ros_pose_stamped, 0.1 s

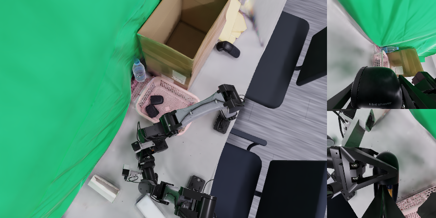R 268 112 148, 12 43 -89, 76 -62 -20, 0. L 305 146 117, 68 -72 -17, -6 -29 96, 76. Camera 171 189 1200, 12 -25 -96, -90 -44 0
right_pose: {position: {x: 0.2680, y: 0.1121, z: 0.1483}, orientation: {x: -0.889, y: -0.396, z: -0.148, w: 0.176}}
right_gripper: {position: 0.0000}
left_pose: {position: {x: 0.3047, y: 0.1461, z: 0.1172}, orientation: {x: 0.740, y: 0.194, z: 0.309, w: 0.565}}
left_gripper: {position: 0.0757}

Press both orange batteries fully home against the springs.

right_pose: {position: {x: 0.2606, y: 0.0880, z: 0.1525}, orientation: {x: -0.933, y: -0.328, z: -0.045, w: 0.140}}
right_gripper: {position: 0.0400}
left_pose: {position: {x: 0.3062, y: 0.1509, z: 0.1035}, orientation: {x: 0.749, y: 0.220, z: 0.304, w: 0.546}}
left_gripper: {position: 0.0349}
